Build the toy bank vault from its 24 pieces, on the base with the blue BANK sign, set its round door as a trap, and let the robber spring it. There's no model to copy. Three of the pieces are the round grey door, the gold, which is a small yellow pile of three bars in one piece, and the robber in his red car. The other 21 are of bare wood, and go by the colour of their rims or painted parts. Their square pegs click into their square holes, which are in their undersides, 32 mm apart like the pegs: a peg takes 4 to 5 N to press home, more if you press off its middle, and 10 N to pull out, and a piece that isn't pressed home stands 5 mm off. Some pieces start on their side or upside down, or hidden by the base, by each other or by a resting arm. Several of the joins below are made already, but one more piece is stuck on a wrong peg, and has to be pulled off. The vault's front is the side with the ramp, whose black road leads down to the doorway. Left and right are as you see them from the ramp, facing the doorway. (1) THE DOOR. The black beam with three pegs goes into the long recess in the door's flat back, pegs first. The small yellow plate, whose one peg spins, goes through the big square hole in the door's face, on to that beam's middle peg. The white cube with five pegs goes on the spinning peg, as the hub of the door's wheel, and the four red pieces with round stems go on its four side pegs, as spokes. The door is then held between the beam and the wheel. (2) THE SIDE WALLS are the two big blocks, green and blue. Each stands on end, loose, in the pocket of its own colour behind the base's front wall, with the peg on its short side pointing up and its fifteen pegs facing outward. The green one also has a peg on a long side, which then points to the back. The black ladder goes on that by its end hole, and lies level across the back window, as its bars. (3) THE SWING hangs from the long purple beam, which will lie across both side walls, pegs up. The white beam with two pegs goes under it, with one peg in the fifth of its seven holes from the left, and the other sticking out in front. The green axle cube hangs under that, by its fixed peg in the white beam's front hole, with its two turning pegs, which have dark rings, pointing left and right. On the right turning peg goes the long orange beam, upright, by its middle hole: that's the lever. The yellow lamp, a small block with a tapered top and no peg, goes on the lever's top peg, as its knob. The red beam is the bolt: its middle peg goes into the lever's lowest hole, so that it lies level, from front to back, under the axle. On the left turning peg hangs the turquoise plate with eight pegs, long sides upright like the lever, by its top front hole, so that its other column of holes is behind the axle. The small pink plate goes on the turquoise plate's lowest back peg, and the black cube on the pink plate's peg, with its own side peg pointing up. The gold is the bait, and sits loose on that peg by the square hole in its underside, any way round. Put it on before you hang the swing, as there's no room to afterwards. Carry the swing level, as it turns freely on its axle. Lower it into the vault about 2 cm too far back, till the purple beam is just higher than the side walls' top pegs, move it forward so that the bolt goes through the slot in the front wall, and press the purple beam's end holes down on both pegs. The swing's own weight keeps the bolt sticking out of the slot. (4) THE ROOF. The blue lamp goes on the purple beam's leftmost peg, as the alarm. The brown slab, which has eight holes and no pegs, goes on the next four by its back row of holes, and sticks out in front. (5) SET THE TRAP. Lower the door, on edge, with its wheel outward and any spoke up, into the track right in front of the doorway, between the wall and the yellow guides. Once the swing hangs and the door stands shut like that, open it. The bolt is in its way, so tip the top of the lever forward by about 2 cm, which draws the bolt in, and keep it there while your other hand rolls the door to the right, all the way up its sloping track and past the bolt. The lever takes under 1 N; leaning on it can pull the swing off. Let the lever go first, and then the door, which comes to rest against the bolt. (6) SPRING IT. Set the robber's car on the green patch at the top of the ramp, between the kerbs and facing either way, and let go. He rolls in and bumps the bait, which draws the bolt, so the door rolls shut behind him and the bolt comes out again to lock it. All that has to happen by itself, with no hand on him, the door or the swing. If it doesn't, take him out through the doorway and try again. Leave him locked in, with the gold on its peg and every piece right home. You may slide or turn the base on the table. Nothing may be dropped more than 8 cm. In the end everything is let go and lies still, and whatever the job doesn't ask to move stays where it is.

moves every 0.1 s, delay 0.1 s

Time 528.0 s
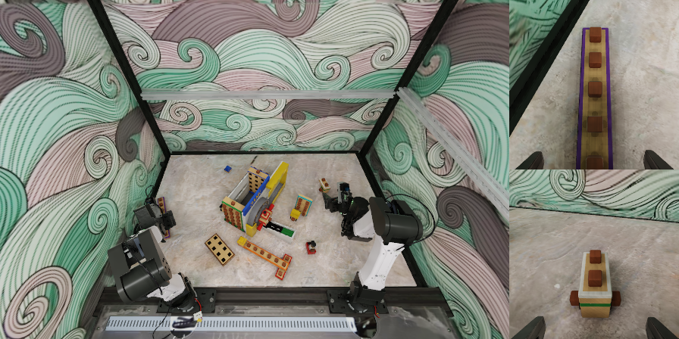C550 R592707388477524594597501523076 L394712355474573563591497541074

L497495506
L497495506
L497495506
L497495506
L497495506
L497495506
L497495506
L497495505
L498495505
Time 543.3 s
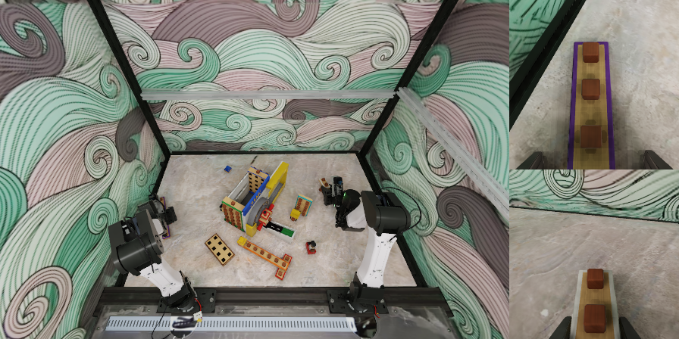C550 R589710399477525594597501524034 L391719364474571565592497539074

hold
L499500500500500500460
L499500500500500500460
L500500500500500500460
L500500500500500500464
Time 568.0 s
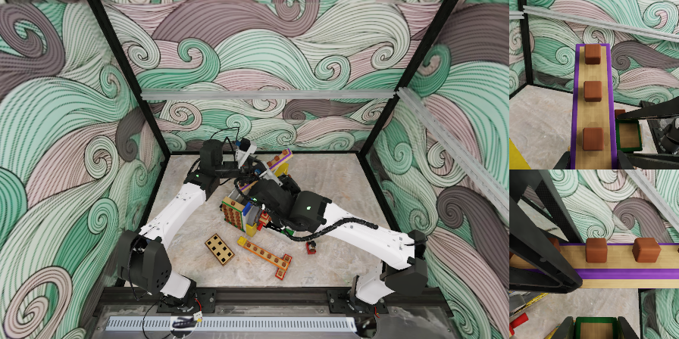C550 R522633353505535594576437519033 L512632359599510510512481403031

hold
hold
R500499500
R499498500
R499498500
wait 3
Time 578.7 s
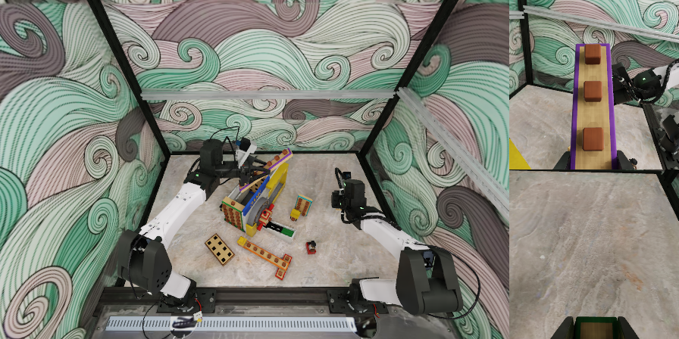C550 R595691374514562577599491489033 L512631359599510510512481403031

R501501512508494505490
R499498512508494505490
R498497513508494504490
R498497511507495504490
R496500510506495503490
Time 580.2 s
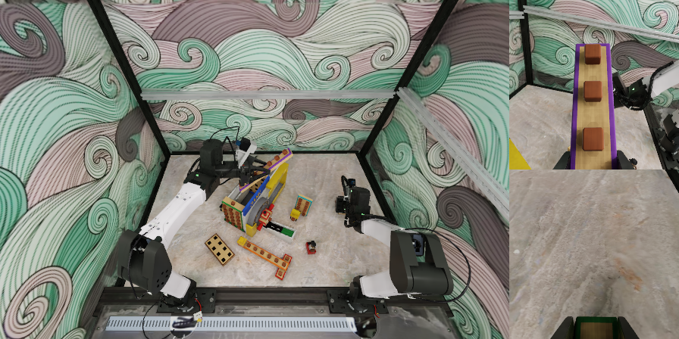C550 R602703375512561578599496489033 L512631359599510510512481403031

R492491509506496502490
R493492508505496502490
R493493507505496502490
R492493507504496502490
R492493507504496502490
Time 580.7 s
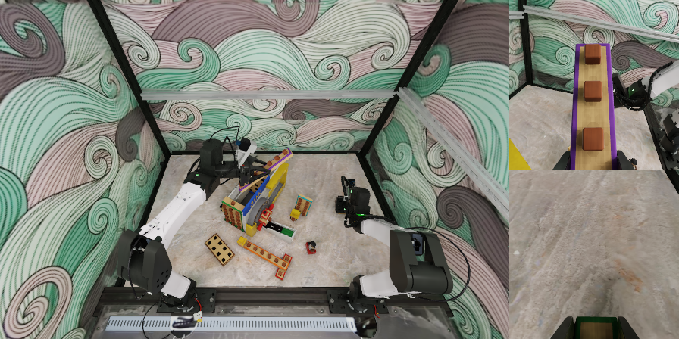C550 R602703375511560579599496489033 L512631359599510510512481403031

R492493507504496502490
R492493507504496502490
R492493507504496502490
R492493507504496502490
R493493507504496502490
R494494506504496502490
R495494505503497502490
R495495505503497501490
R496496504502498501490
R497496504502498501490
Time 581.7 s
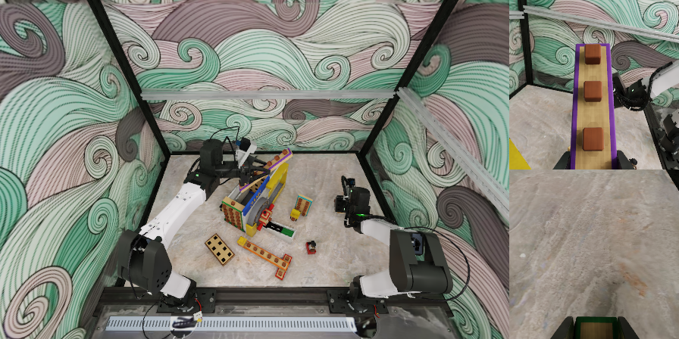C550 R601702376509559580600497491033 L512631359599510510512481403031

R497496503
R496496503
R496496503
R497496503
R497496503
R497496503
R497496503
R497496503
R497498503
R497499503
R498501502
R498503502501499500490
R498504501
R499503501
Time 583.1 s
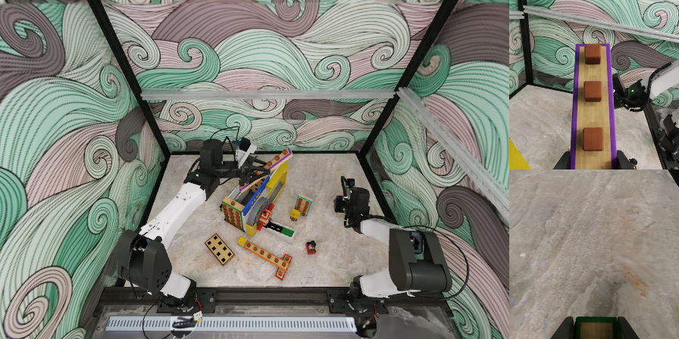C550 R600703376509559580600497491033 L512631359599510510512481403031

R500503501501500500490
R500502501
R499501501
hold
hold
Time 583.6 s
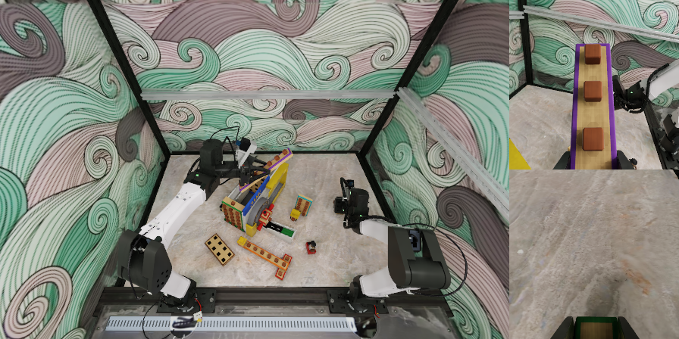C550 R600705376509559580600497491033 L512631359599510510512481403031

hold
hold
hold
R500500501500500500530
R500500501500500500530
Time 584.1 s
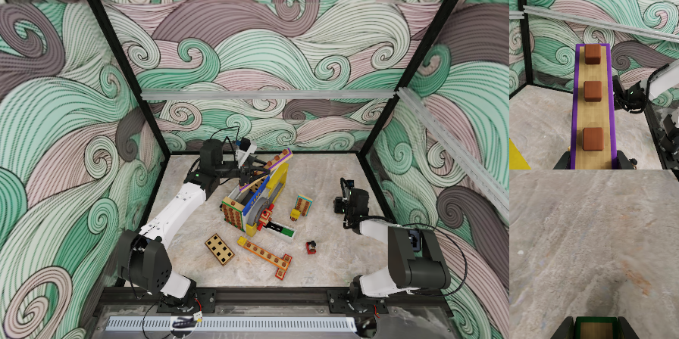C550 R600704376509559580600497491034 L512631359599510510512481403031

R500500501500500500527
hold
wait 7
R500494498
R500487495
R500486491497500500514
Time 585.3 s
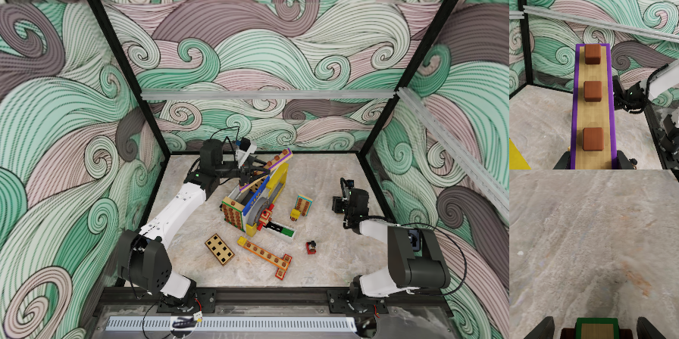C550 R600705376509560580600497491062 L512631359599510510512481403031

R500484489496500500514
R500491485491499500507
R499500480486499501500
R499507474481498501500
R499509472480498501500
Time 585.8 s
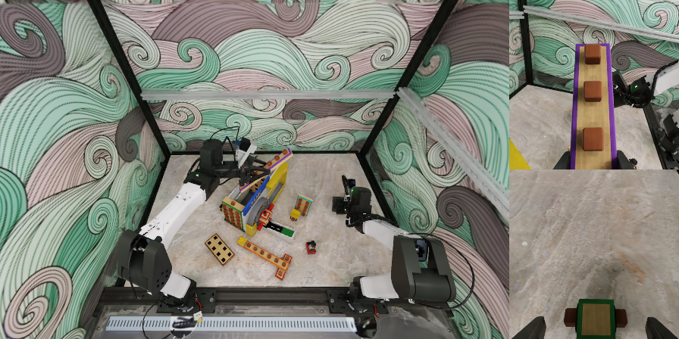C550 R600702372509566575600497492076 L512631359599510510512481403031

R499507475482498501500
R497505476481498502500
R497503478481499503500
R497501482484499503500
R497504483482500504500
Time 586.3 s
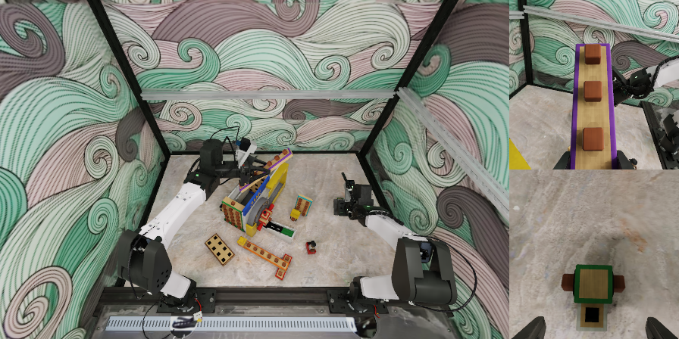C550 R600703366508580560600496493076 L512631359599510510512481403031

R497507482479500504500
R497504486479501504500
R497501488479501504500
R497501488481502505500
R496502487481502505500
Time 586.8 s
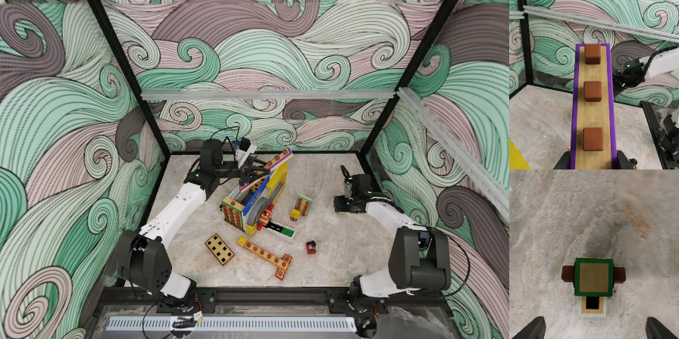C550 R600703366506590544600497493076 L512631359599510510512481403031

R496502485483503504500
R497501486484503504500
R497500486486503504500
R497500487487502503500
R497501487489502503500
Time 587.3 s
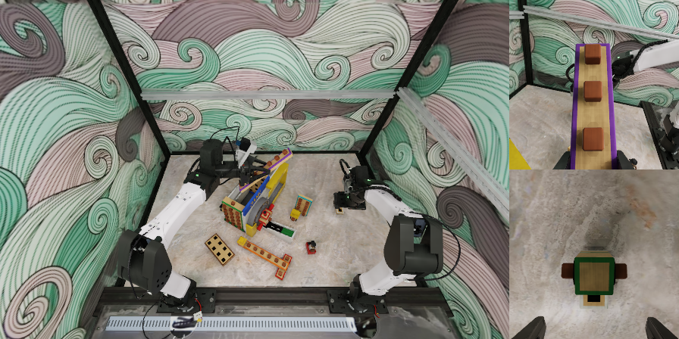C550 R600702365504595530600498492076 L512631359599510510512481403031

R497501488492501503500
R497501489494501502500
R497500490495501502500
R497500492496501502500
R498499493497501502500
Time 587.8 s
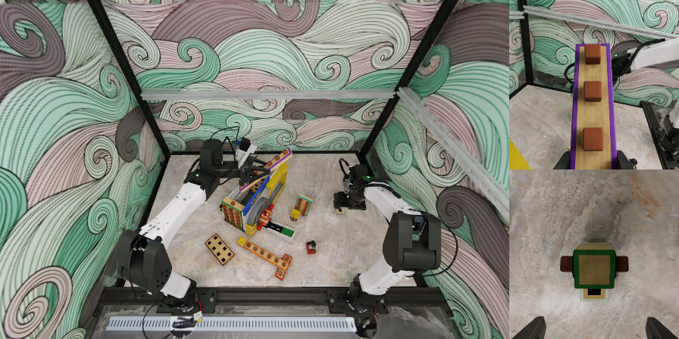C550 R600702364504597525600498491076 L512631359599510510512481403031

R498499494497501502500
R498499494497501502500
R498499494497501502500
R497499493497501502500
R497499493497501502500
R498499494497501502500
R498499496
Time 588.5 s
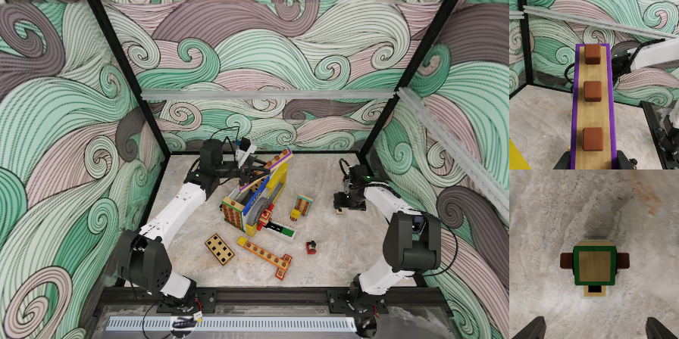C550 R600703363503597524600499491076 L512631359599510510512481403031

R498499496
R499499496
R498500496
R499500496
R499500496
R499500496
R499500496
R499500496
R499500496
R499499497
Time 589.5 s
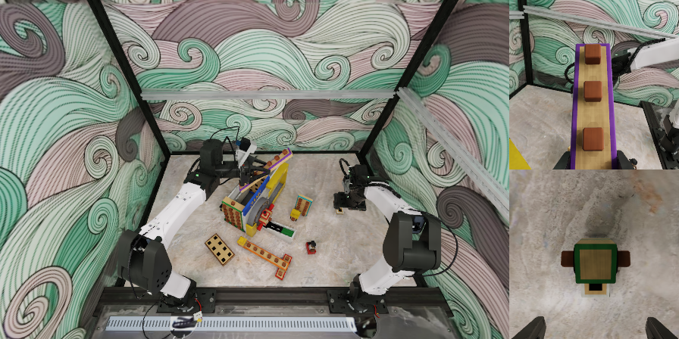C550 R600702363503597523600499491076 L512631359599510510512481403031

R499500498
hold
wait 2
R500507501
R501514503
R501520504
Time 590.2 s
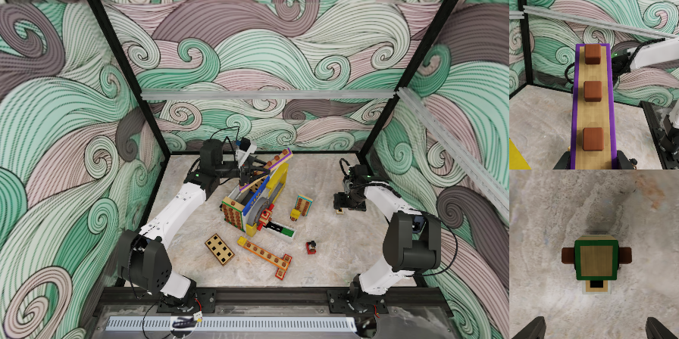C550 R599703362502598521600500490076 L512631359599510510512481403031

R501523505
R501523504
R501520505
R501517505
R500512504
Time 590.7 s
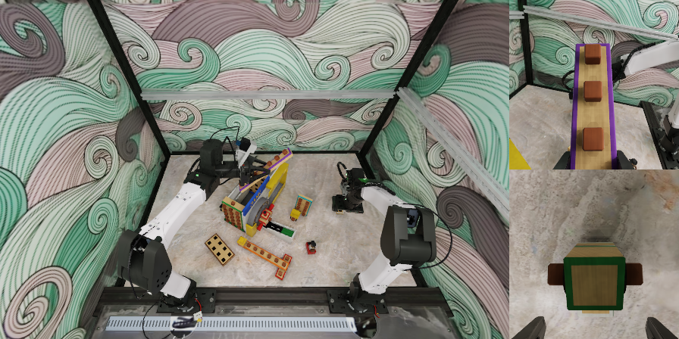C550 R600710364502598520599500490076 L512631359599510510512481403031

R500511503
R500511502
R500512501
R500512500
R500511500
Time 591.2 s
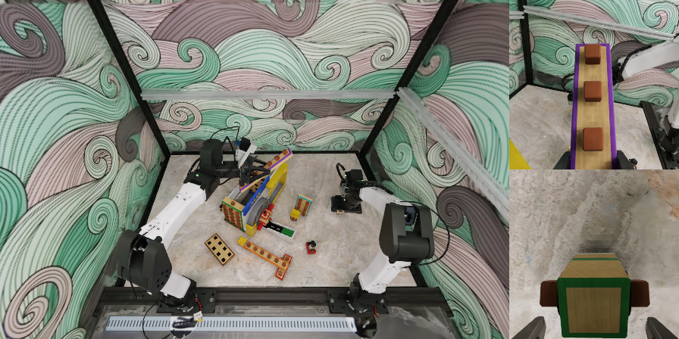C550 R600713365502598521599500490076 L512631359599510510512481403031

R500510500
R500509500
R500508499
R500507498
R500506498
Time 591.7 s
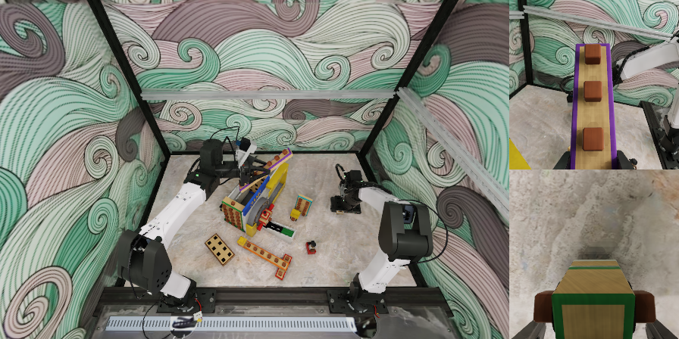C550 R600714366502598522599500490076 L512631359599510510512481403031

R500505497
R500505497
R500505497
R500505497
R500505497
R500504498
R500502500
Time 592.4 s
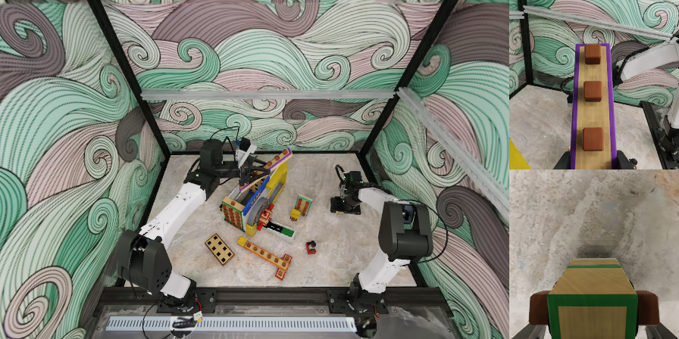C550 R600715365502598521599500490076 L512631359599510510512481403031

hold
hold
R500501500501500499460
R500501499501500500460
R499501499500500500460
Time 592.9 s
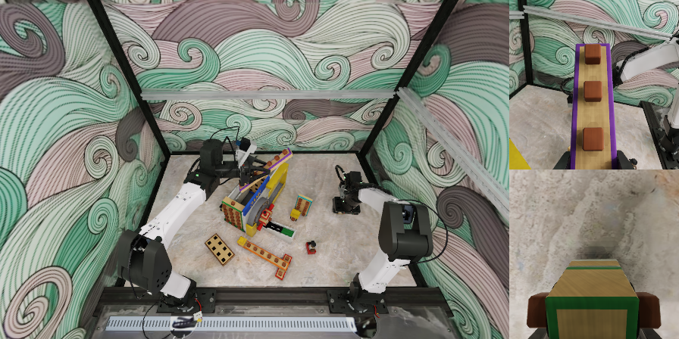C550 R600716365502598522599500490037 L512631359599510510512481403031

R500499501501499500464
R500498501501500499470
R500498501501500499470
R500498501501500499470
R500498501
R500498501
R500498501
R500498501
R501498501
R501498501
R501498501
R501498501
R501498501
R500498501
R500498501
R501498501
R501498501
R500489501
R500481500
R499467501
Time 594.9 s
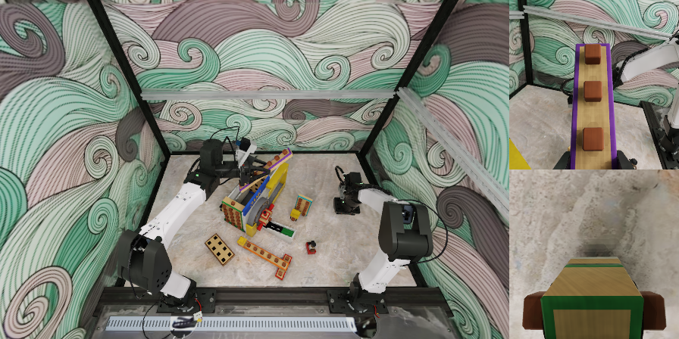C550 R600716365502598521599500490031 L512631359599510510512481403031

R498453502502499500490
R489449511508496502490 L500502500498500499490
R480452514513493503490 L500504500495499498490
R480469509510493503490 L500504500495499498490
R473472513512490504490 L501508499491499497490
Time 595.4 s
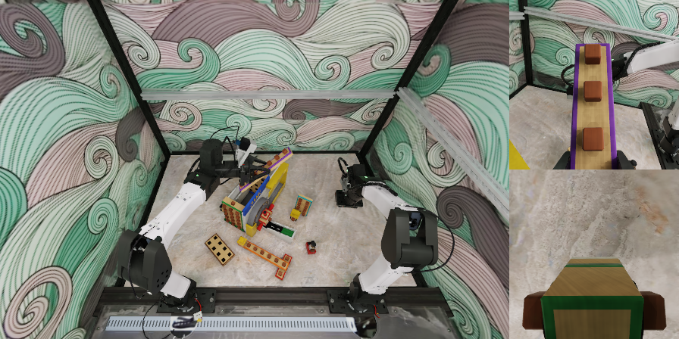C550 R597702368500595530600502493031 L512631360599509510512478403031

R470471519516489505490 L502509498488498496490
R473474518516490504490 L502508497490498497490
R470470519519488505490 L501507497487498496490
R468469520521487505490 L500505497485497494490
R473474517517489504490 L500504496487497495490
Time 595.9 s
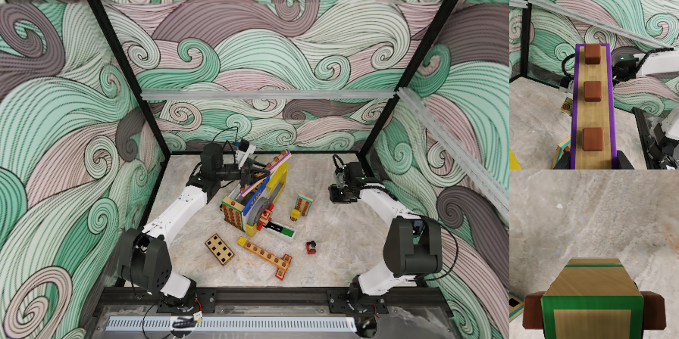C550 R588696373493590544600506505031 L512635360599507511512463408031

R469470518519488505490 L499505494485497493490
R466466518521487506490 L498502492483497491490
R471471514518489505490 L498499491487498493490
R467466514521487505490 L498497489486498492490
R465463514523486506490 L498494488485498490490
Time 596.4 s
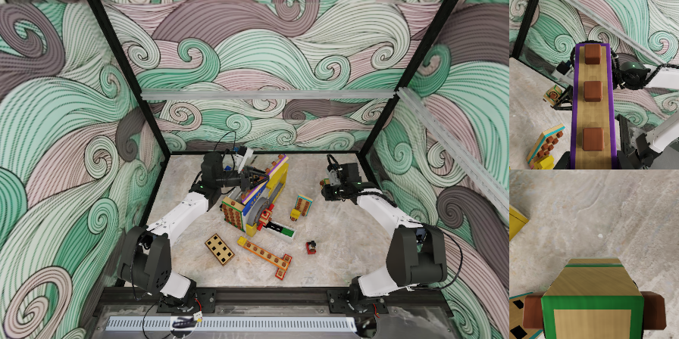C550 R579690377483581556598509517031 L512641359599504512512444418031

R471468511519488505490 L498495488488498492490
R467464509521487506490 L498497487486498491490
R464460508523486506490 L497496486484498490490
R470466506519488505490 L498495487488499491490
R467461504522487505490 L497495486486499490490
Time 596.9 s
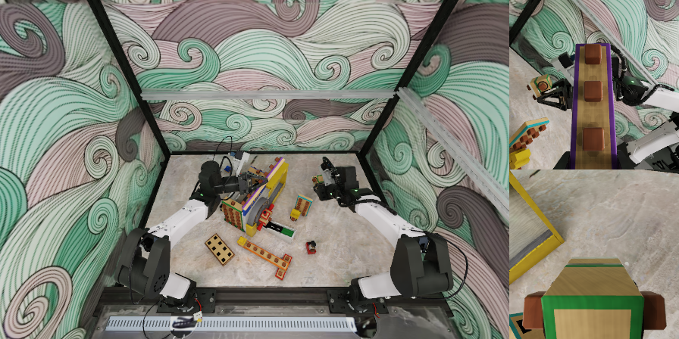C550 R568684378471568567594509531031 L511644356599499514509427432031

R465459503524487506490 L497494485485499489490
R458456496526484507490 L496498481482500489490
R456451493528483508490 L496497480482500489490
R469456498523487507490 L497492485489500491490
R470456494524487507490 L497490485490500491490
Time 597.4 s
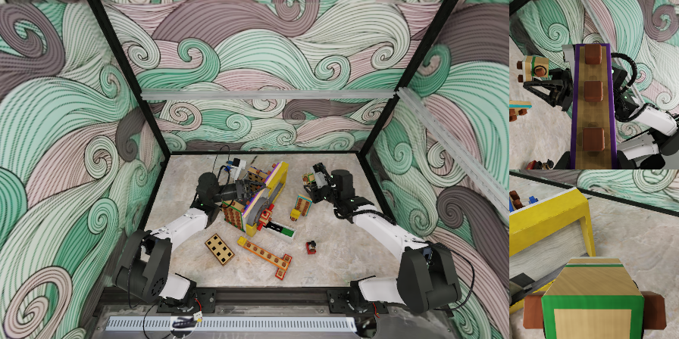C550 R556676376456552574588507547031 L509647352599493515501413451031

R468455490525486507490 L497491485490500491490
R473463489521488506490 L498494486492500493490
R472458485523487507490 L498494486492500493490
R472455483525487508490 L498493486492500493490
R476461484521489507490 L498494488495500494490
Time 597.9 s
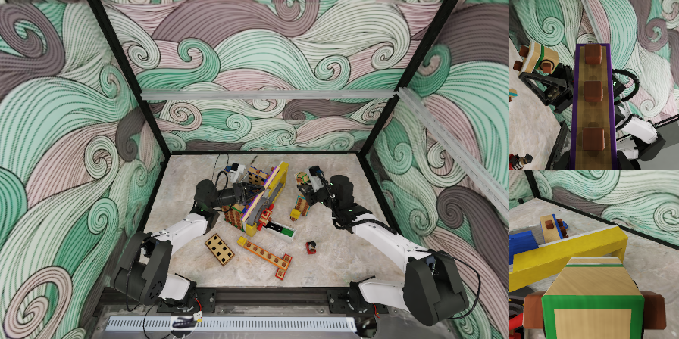C550 R546669371443532575580501560031 L508647348598488515494406465031

R475459479523488507490 L499494488495500494490
R475456476525487508490 L499494488495500494490
R479462478521489507490 L499496489496499495490
R479460474522488508490 L501495489497499495490
R480458470524488509490 L502494489498499495490
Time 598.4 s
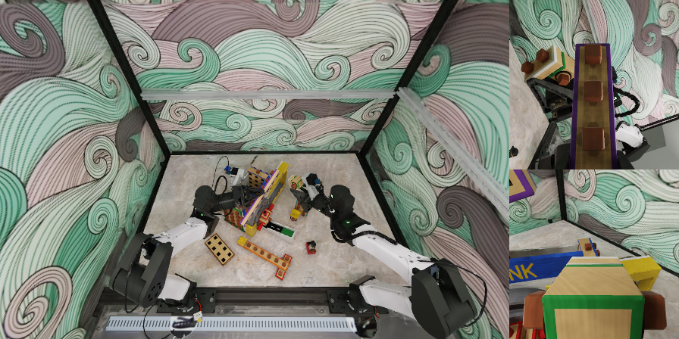C550 R538663364433517572572495569031 L508648345598485515490404473031

R483464473521489508490 L502494490499499496490
R484462470522489508490 L503494491500498497490
R486460469523489509490 L505493491501498497490
R485462462523488509490 L507494490501498498490
R486462461523488509490 L507497491
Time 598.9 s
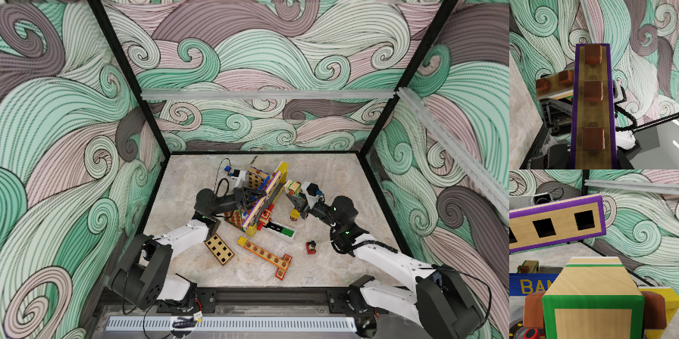C550 R532656353422497563563486577031 L511647342598483514487404474031

R489464464522490509490 L504498493
R491466468520491509490 L501500496500497499490
R495472477516494507490 L499501497501497499490
R496474479514495507490 L499501498
R496476480513495506490 L499500497
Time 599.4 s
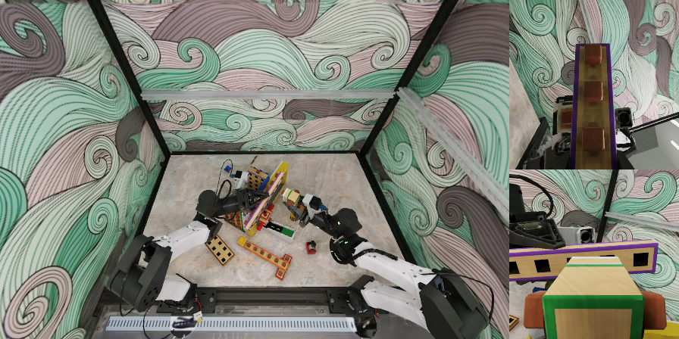C550 R528651344417484554556478580031 L512647342597483515487404475031

R496479483512496505490 L499499497
R495481488510497505490 L499499497
R493483492508498504490 L499499497
R493487494507498503490 L499499497
R493490498505499502490 L499498497
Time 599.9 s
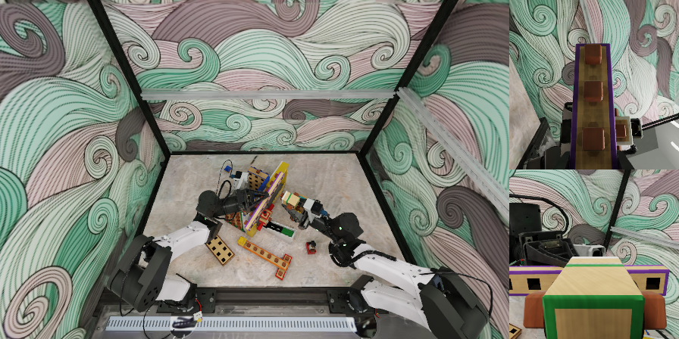C550 R526647339416477548553474580031 L512647342597483516487404476031

R493489501505500503490 L499496497
R495487501505500503490 L499496498
R494486502505501503490 L500498499
R494482503505501504490
R495482502506501504490
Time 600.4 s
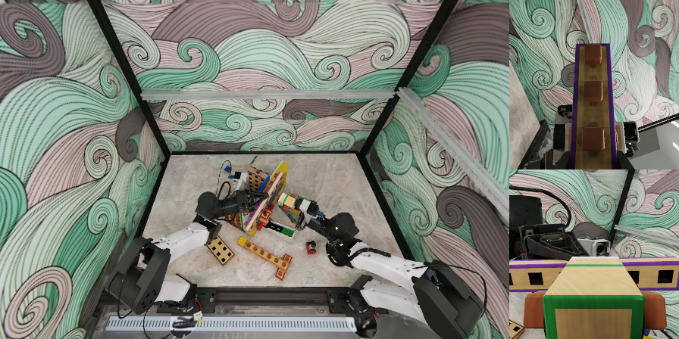C550 R523649339415478547552474581031 L512646341597482517486405474031

R497481502506501504490
R499481501506501504490
R499481500505501504490
R499482500505501503490
R499482500505501503490
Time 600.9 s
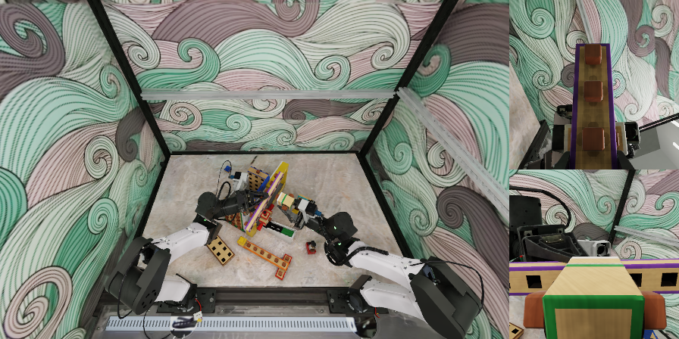C550 R522649340415477547552473581031 L512646341597481516486405473031

R499482500505501503490
R500483500505501503490
R500483500504501503490
R500483500504501503490
R500483500504501503490
R500483500504501503490
R500483500504501503490
R500485500504501503490
R500490499503500502490
R500495500
R500496499
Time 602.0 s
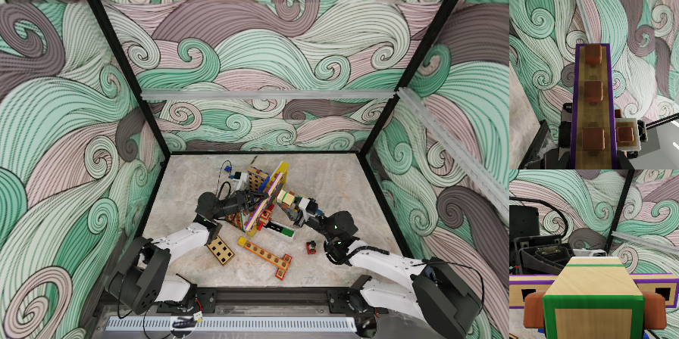C550 R522646340416474547553472580031 L512646341597481516486405473031

R500496499
R500496500
R500496499
R500497499
R500497499
R500496499
R500497499
R500497500
R500497499
R500497499
R500497499
R500497499
R500497499
R500497500
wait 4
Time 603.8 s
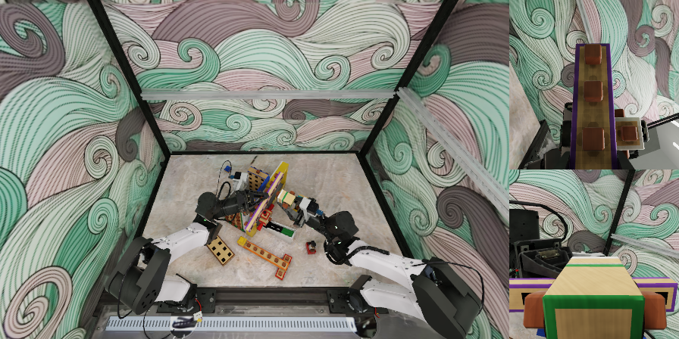C550 R522645340416473547554471579031 L512646341597481516486405473031

hold
hold
R500502500
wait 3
R497501501
R495501502
R493501504
R492500503
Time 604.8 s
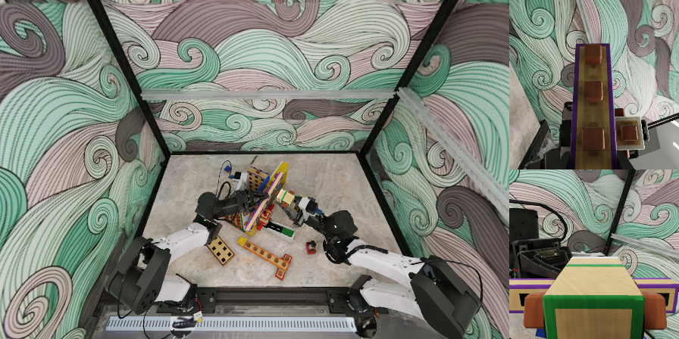C550 R521645340416473547553471580031 L512646341597481516486405473031

R495499502
R497498501
R500498501
hold
hold
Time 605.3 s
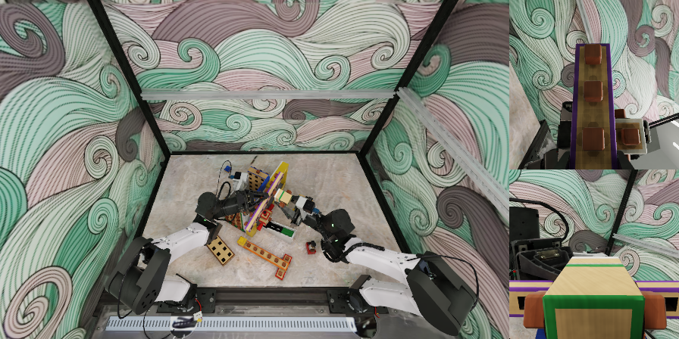C550 R520645341415473546552471580031 L512646341597481516486405473031

hold
hold
hold
hold
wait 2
R498500501
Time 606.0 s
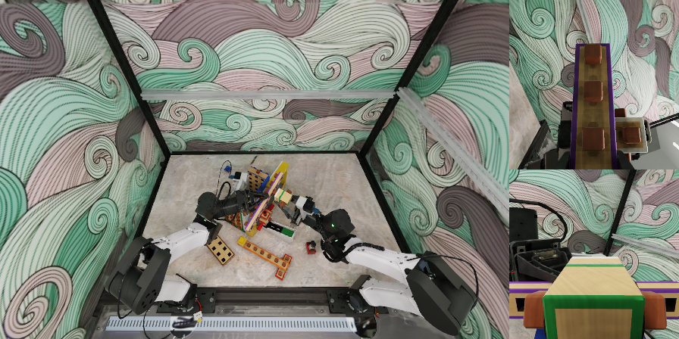C550 R520645341416473547553471580031 L512646341597481516486405473031

R496501502500500499490
R497501501
hold
hold
R500502500
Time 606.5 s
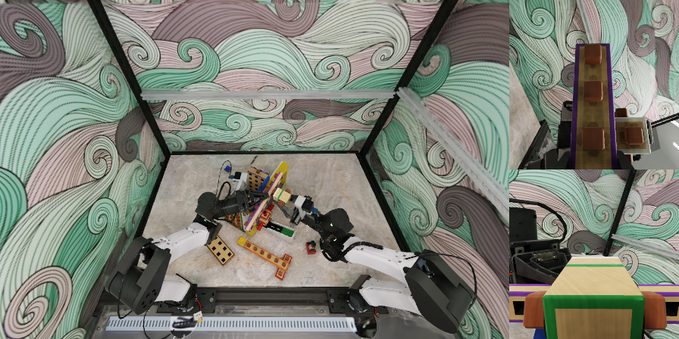C550 R519645342416473547553471579031 L512646341597481516486405473031

R500502500
R500502500
R500502500
R500502500
R500502500
R500502500
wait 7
R499500500
R498501501
hold
hold
hold
hold
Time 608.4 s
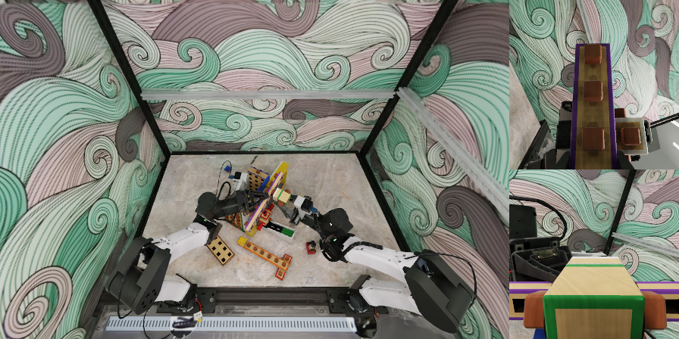C550 R519646342416474547553471580031 L512646341597482516486405473031

hold
R500497499
R500496499
R500496499
R500496499
R500497499
R500496499
R500497499
R500497499
R500497499
R500497499
R500497499
R500497500
R500497500
R500497500
R500497500
R500498500
R500498500
R500498500
R500498500
R500498500
hold
R500498500
R500498500
R500497500
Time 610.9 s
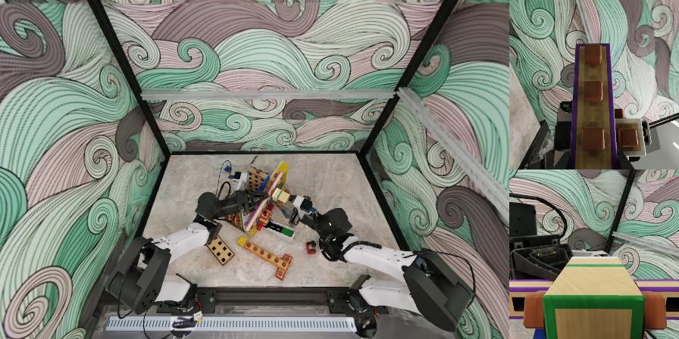C550 R519646342415474547553471580031 L512646341597481517486405473031

R499496500
R499496500
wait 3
R499500500
R498500501501500499490
R497500501
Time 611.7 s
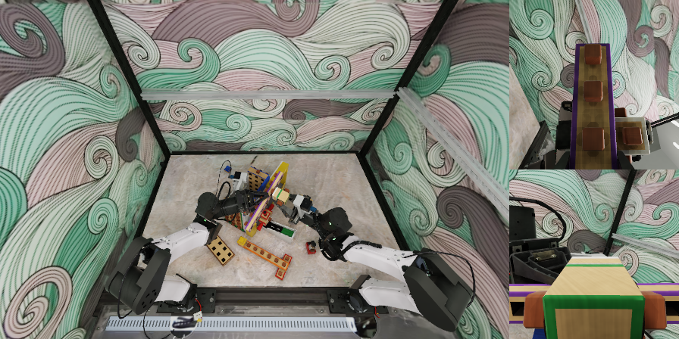C550 R518645342416474547553470579031 L512646341597481517486405473031

R496500502
R497501502 L501501497499502501490
R497502502499500500490 L503502493499504501490
R497503502 L504502490500505502490
R496503502498500499490 L505502487500507502490
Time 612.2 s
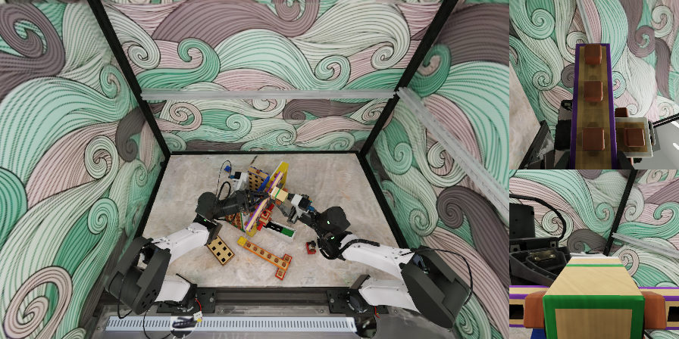C550 R517645343415474547553470579031 L512646341597481517486405473031

R495504503 L506503483500509502490
R495504503 L507502480501511502490
R495505503498500498490 L508503477501512503490
R494506503497500498490 L510503473501514503490
R495506503497500498490 L510503473501514503490
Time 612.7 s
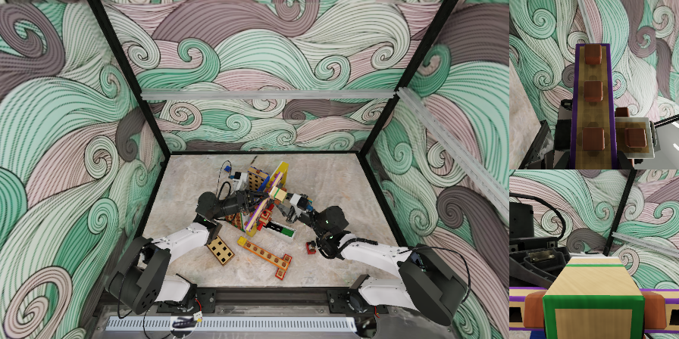C550 R516645344416474547553470579031 L512647341597482517487404474031

R495506503497500498490 L509503474501514503490
R496504502498500498490 L507502480501511502490
R497503502499500499490 L505501484501509502490
R497502501 L504501487500507501490
R497502501 L504501487500507501490
R498501501 L503500490500505501490
R498500500500500500490 L502500493500504501490
R499499500 L501499495500502501490
R499498500 L500499498500501500490
R499497499501499500490 L500498500500500500490
R500497499
R500497499
R499497499
R500497499
R500497499
R500497499
R500497500
R500497500
R500498500
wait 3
R500499500500500500524
R500499500500500500524
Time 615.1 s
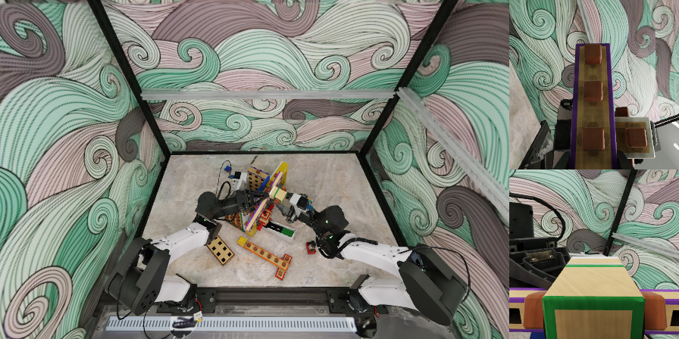C550 R516645344416474547553470579032 L512646341597482517487404474031

R500499499500500500521
R499502498 L500497498
R499502498 L500497498
R499502498 L500497498
R499502498 L500497498
R499502498 L500497498
R499502498 L500497498
R499502498 L500497498
R499502498 L500497498
R499502498 L500497498
R499502498 L500497498
R500502498 L500497499
R500502499 L500497499
R500503499 L500498499
